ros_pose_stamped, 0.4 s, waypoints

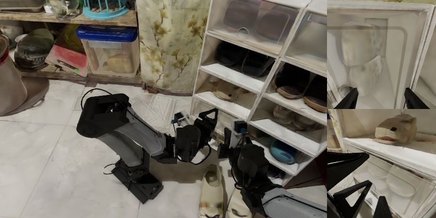R 273 129 191, 67 73 -14, 73 -68 0, 0. L 288 196 198, 100 9 0, 0 -2 100, 70. Camera -196 5 786, 50 45 -74, 67 -74 0
right_pose: {position: {x: 0.2731, y: 0.1290, z: 0.1913}, orientation: {x: -0.693, y: -0.302, z: -0.600, w: 0.262}}
right_gripper: {position: 0.0000}
left_pose: {position: {x: 0.2880, y: 0.1955, z: 0.1976}, orientation: {x: 0.481, y: 0.517, z: 0.527, w: 0.473}}
left_gripper: {position: 0.0697}

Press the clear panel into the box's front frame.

right_pose: {position: {x: 0.2760, y: 0.1354, z: 0.1933}, orientation: {x: -0.687, y: -0.302, z: -0.605, w: 0.265}}
left_pose: {position: {x: 0.2883, y: 0.1974, z: 0.1935}, orientation: {x: 0.479, y: 0.517, z: 0.528, w: 0.474}}
left_gripper: {position: 0.0637}
